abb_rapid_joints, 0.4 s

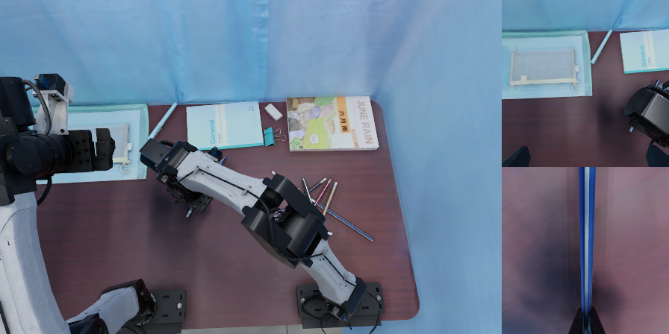R joints 53 126 99 -63 -1 85, 249 107 28, -2 0 -100, -53 -85 1, 6. L joints 12 76 99 -84 7 10, 273 268 313, 50 -1 -87, -1 -100 1, 95. Camera 15 -13 867, 35 -2 -93, -4 -100 1
T_ROB_R: MoveAbsJ [53.3,126.0,98.8,-63.1,-0.9,84.8], vmax, fine, tool0;
T_ROB_R: g_MoveTo 5.9;
T_ROB_L: MoveAbsJ [12.2,75.6,98.5,-83.8,7.2,10.3], vmax, fine, tool0;
T_ROB_L: g_MoveTo 94.6;

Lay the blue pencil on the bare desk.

T_ROB_R: MoveAbsJ [53.2,127.0,96.7,-60.1,-0.9,84.9], vmax, fine, tool0;
T_ROB_R: g_MoveTo 0.0;
